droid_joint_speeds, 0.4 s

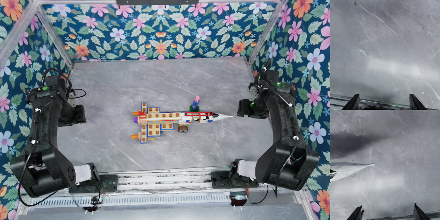R joints -16 72 66 -71 -4 -6, 239 -359 179, 20 0 -98, -15 -99 -3, 61. L joints 15 73 66 -74 2 5, 224 365 173, 14 3 -99, 17 -98 -1, 56. Camera -148 10 877, 51 -2 -86, -3 -100 1

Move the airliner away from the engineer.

[-0.01, 0.00, -0.01, 0.01, 0.00, -0.01, 0.37, 0.00, 0.00, 0.00, 0.00, 0.00, 0.00, 0.42]
